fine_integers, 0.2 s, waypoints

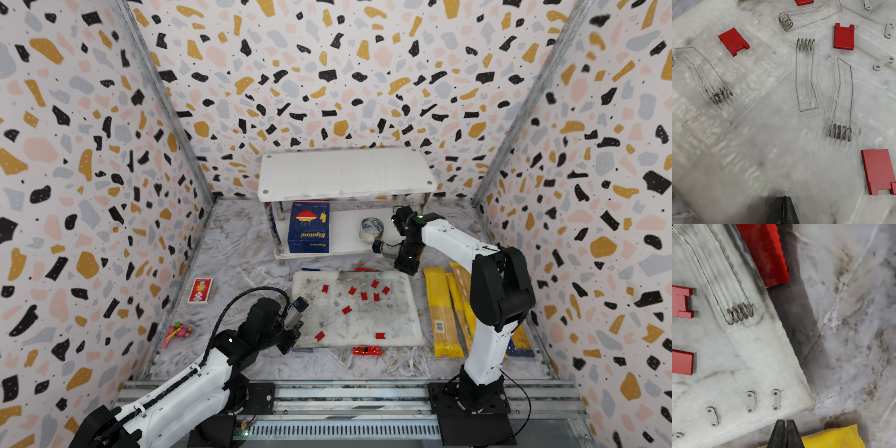R 354 -177 80, 8 2 -100, 92 -39 6, 1. L 180 148 59, 48 -54 -69, -75 -66 0, 0. Camera -127 57 864, 65 -2 -76, -1 -100 1
35403,-17671,8016,25957,17187,1168,112,17952,14820,5901,23926,-10800,10182,0

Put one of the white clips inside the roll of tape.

35655,-17580,7591,25984,17184,1130,1854,17854,14929,5633,24035,-10808,10022,0
